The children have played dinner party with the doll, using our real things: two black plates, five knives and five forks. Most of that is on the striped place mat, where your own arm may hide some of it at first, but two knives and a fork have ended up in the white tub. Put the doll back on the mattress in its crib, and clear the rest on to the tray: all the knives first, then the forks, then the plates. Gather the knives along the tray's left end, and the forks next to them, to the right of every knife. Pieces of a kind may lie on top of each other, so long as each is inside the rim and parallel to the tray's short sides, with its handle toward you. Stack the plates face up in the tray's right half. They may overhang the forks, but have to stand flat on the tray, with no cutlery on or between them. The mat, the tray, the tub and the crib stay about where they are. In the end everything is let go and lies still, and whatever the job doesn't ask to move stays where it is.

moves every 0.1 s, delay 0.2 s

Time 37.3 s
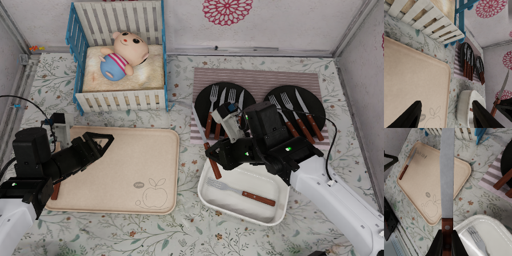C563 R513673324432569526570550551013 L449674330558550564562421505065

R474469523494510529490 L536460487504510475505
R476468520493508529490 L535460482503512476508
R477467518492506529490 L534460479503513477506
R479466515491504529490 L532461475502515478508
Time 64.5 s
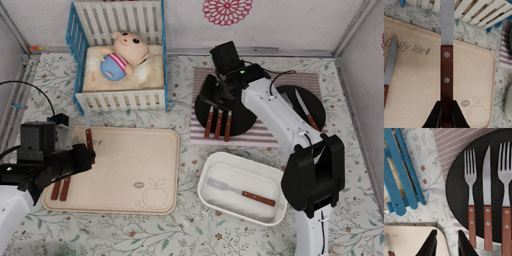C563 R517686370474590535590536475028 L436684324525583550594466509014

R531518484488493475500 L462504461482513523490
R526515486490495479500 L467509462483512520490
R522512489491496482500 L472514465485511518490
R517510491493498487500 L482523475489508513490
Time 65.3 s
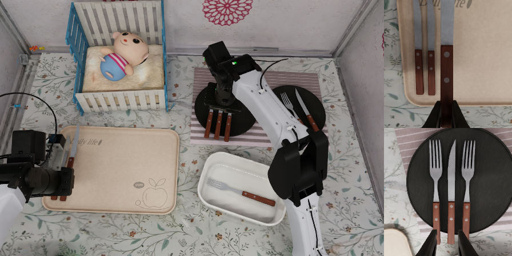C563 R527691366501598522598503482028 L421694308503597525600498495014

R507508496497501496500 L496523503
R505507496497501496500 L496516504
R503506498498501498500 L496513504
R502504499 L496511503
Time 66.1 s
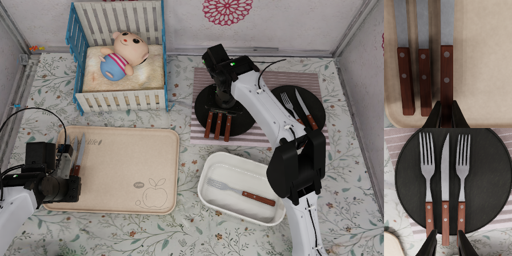C563 R528693365505598519598499482028 L420707308502597525600499495014

R499498501 L496510497
R499498501 L496508497
R500498501 L496505497
R500498501 L496503497
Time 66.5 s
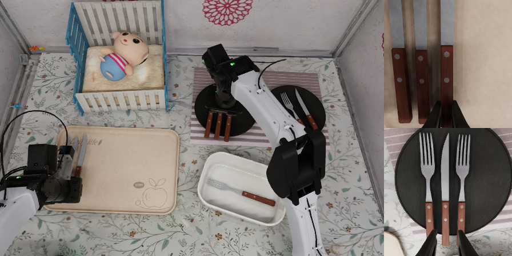C563 R528693365505598519598499482028 L420710308502597526600499495014

L496502497
L497502496497500502490
L497502495
L498501496
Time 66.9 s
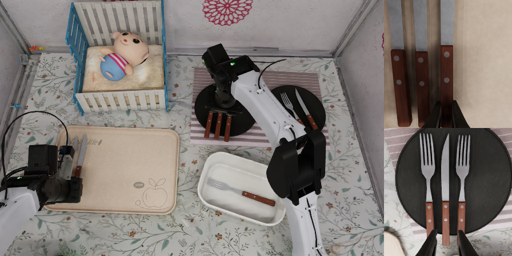C563 R528693365505598519598499482028 L420711308502597526600500495014

L499500497
L500500498
hold
hold
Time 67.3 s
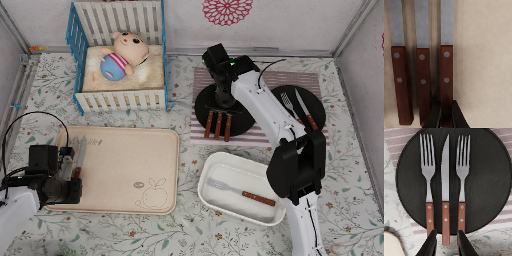C563 R528693365505598520598499482028 L419711307500597524600501495014

hold
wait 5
L500499501501500500514
L500499501501500500508
L500499501501500500506
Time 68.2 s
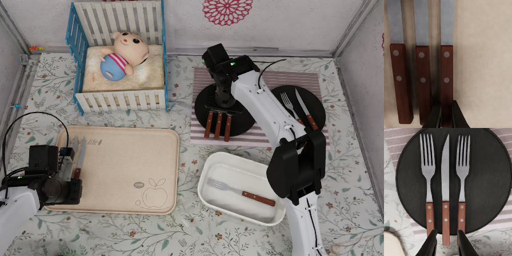C563 R528693365505598520598499482028 L419711307500597524600501495014

hold
hold
hold
hold
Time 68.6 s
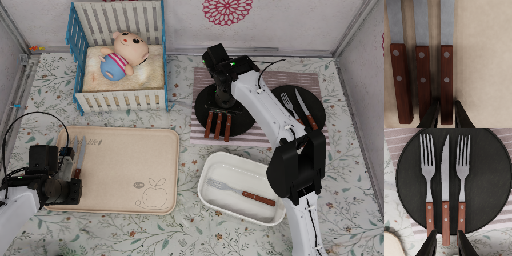C563 R528693365505598520598499482028 L419711307500597524600501495022

R499514500 L500487501
R499527500 L500477501
R499532499 L500473501
R499528500 L500473499
R497520504503500501500 L501479494
R497518504503500501500 L501482492496500499500
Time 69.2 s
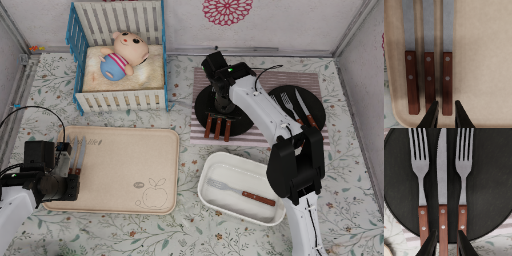C563 R529700364506598517598497482028 L419705309500596527600501495022

R497516503 L501484493497500499500
R497514502 L501486494
R498510501 L500488495
R499509499 L500489496
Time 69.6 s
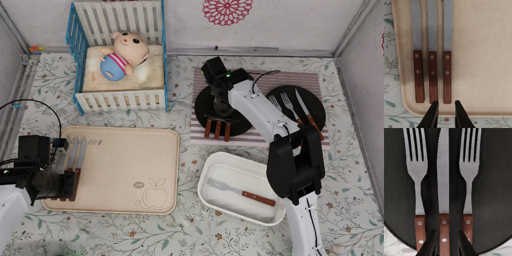C563 R528705365505598519598499482028 L419699309500597526600501495022

R499508498 L500489497
R500508497 L500489497
R500508497 L500490497
R500506497 L500493498
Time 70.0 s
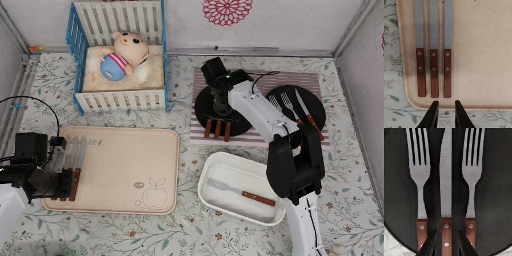C563 R528705366504598521598499482028 L419696308500597525600501495022

R499503499 L500495498
R499502499 L500497498
R500502499 L500497499
R501502499 L500497500
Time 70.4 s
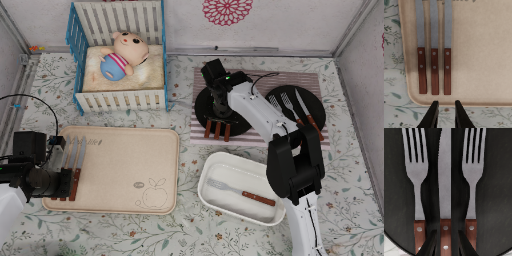C563 R528706365505598520598499482028 L419694308500597524600501495022

L500497500
L500497500
L500498500
hold
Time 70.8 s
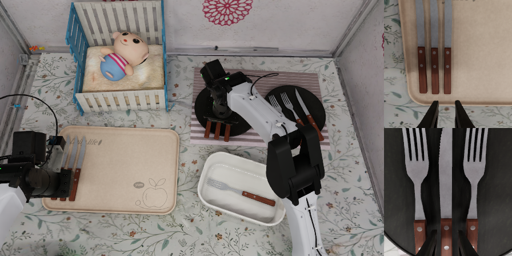C563 R528707365505598520598499482028 L419694307500597524600501495022

hold
hold
R501500500500500500472
R501500500500500500472
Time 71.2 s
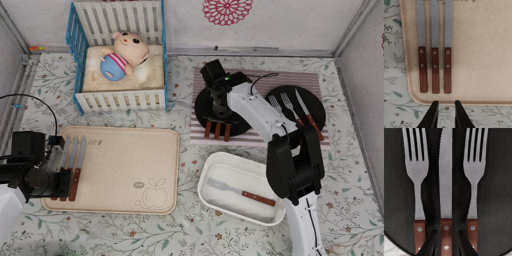C563 R528707365505598520598499482028 L419694307500597524600501495022

R501500500500500500488
R500500500500500500488
R500500500500500500488
R500485500 L505499506503498497500
R500470500 L511497511505496493500
R500470501 L510497511505496493500
R494462503503502504490 L515496516508494490507
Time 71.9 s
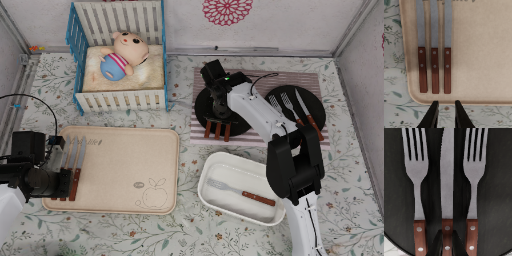C563 R528706365505598519598499482013 L419694308501597525600500495022

R491459502504503508490 L519494520510493488507
R490460501504503509490 L518495519510493488500
R480462505507504515490 L523494521511492485505
R473465507509506521490 L527494523512491483505
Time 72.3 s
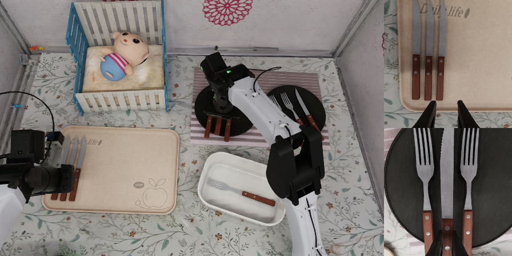C563 R527700366504598520598500480013 L422692312507595531600492500028

R467466509512507527490 L532493524513491479508
R463468510512507530490 L534492524513491477506
R461466511513506531490 L535488524513491475508
R458462514514506533490 L536485523512492474506
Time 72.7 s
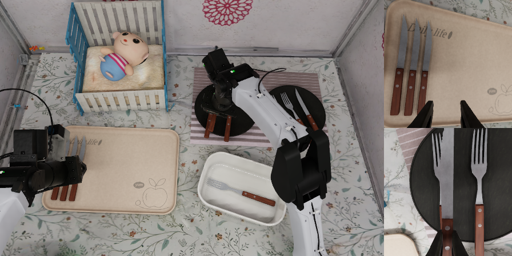C563 R523696366493597524596513476013 L428690317516590542598480505035

R459458511514504534490 L537482521512493473509
R458454510515503535490 L537480519511495472506
R459449507515501535490 L538477516510497471508
R459445505515500535490 L538475514509498471506
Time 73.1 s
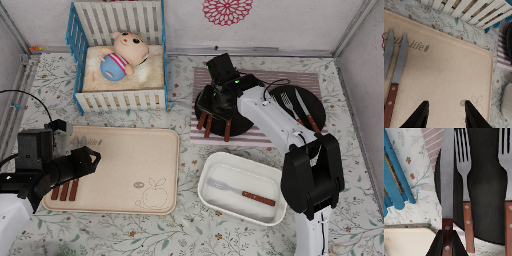C563 R515693366470589533586540470013 L439685324533577554589455510047

R461441500514498536490 L539472510508500471509
R462439496514497536490 L539471506507501470506
R465436490513494536490 L539469502506503470509
R466434486514493536490 L539469499505505470506
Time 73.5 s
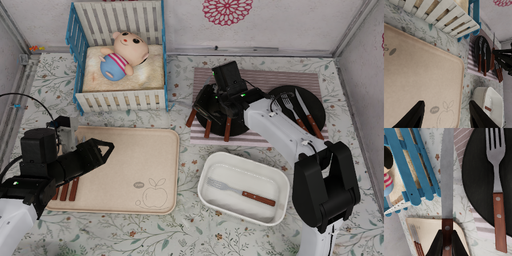C563 R507687365449576541571564470013 L449678327550562561574433508058

R469432480514490536490 L538467495504507471509
R472431474514489535490 L537466491503509471506
R476430469514487534490 L534466487502511472509
R479430465514485532490 L533467483502512474506
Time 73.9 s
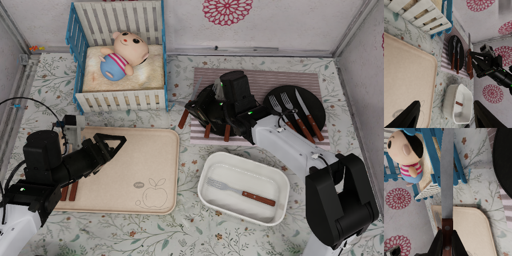C563 R501679359430556543551582475013 L459670327566544561553415504069

R483437472513487526490 L526474485501510479500
R487440469513486524490 L524476482501511481507
R490444463513485523490 L522476480500512482507
R492449461512485521490 L521479480500512484500
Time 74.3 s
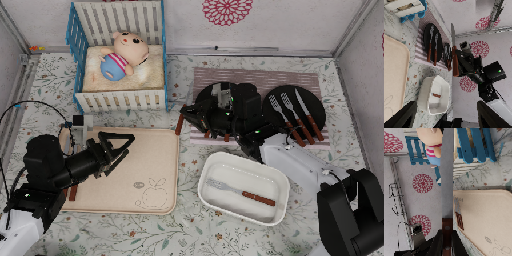C563 R497670350415536540531593482013 L467662324579528555533406501078

R494449458512484521490 L522476474499514483506
R495448457513483521490 L523475470499517481506
R497452459512485518490 L527476471499517482507
R497455464512486516490 L531478475499516484500
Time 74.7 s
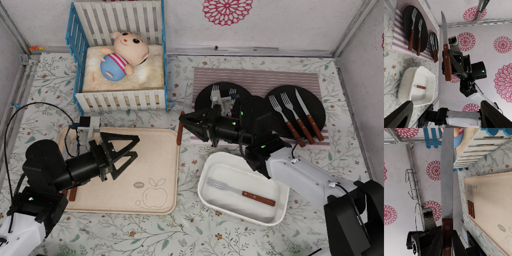C563 R497664340407520532517598487013 L472656319587516546518402500087

R497460475512489512490 L535484487500511489500
R497467483511492509490 L535491498500506493500
R497472488509494507490 L532495507501501496500
R498476490508495505490 L527491512503498497500
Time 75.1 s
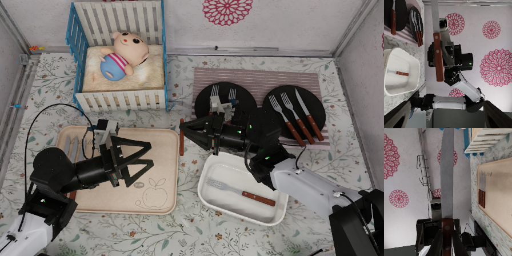C563 R496658333403509525507599492013 L482651312595505531505400502092

R498478490508496504490 L520487513505496496500
R498479490508496504490 L516488511505496496500
R498482492507497504490 L514491510504497497500
R499488495505498503490 L513492509503497497500
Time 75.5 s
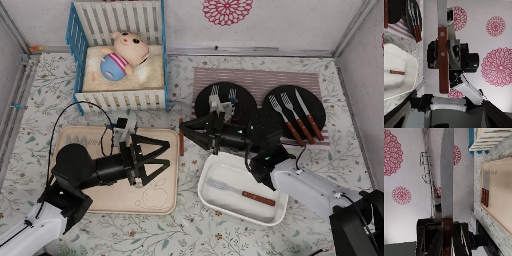C563 R496655332403506523504600494013 L491652313596505529504400503092

R500496498 L512492508503498497500
L511492506503498497500
L510493506503498497500
L510493505503498497500
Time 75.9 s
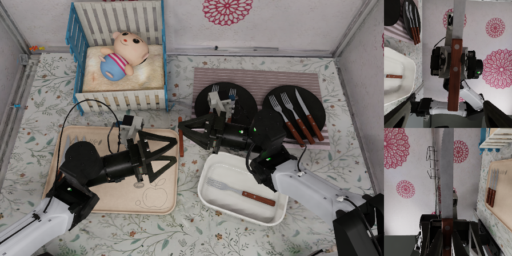C563 R496651330402501521501600500013 L494652315595505530504400503092

L510493505503498498500
L507493504503499498500
L505493504503499498500
L503495503503499498500
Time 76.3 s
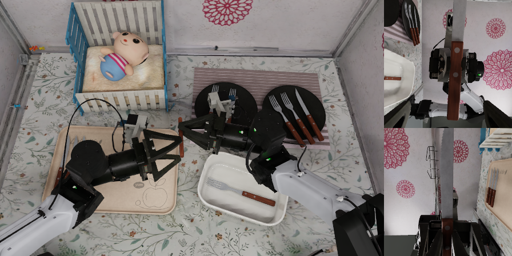C563 R496651330402501521501600500013 L497651316595505530504400503092

L503496503502499498500
L503496502502499498500
L503496502502499498500
L502496502502499498500
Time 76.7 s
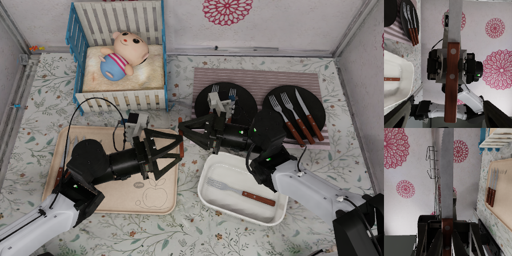C563 R496651330402501521501600500013 L497651316595504530504400502092

L502496501
L501496500
L500498500
hold
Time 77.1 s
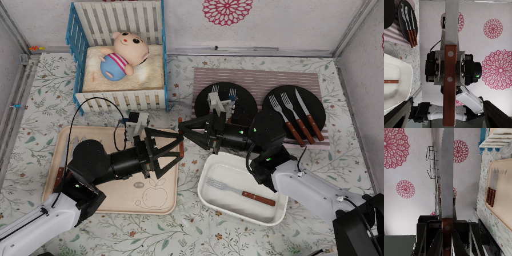C563 R496651330402501521501600500013 L498651317595503531503400501092

hold
hold
hold
L500501500500500500460
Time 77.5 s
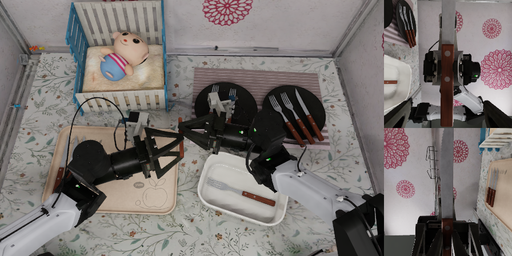C563 R496651330402501521501600500013 L498650317595502531502400500092

L500501500500500500460
L500501500500500500460
L500501500500500500460
L500501500500500500460
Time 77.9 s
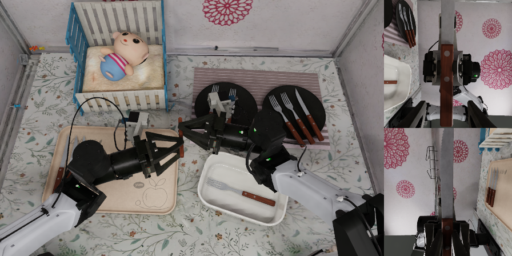C563 R496651330402501521501600500013 L498650317595502531502400500048

L500501500500500500477
L500501500500500500487
L500501500500500500487
L500501500500500500487
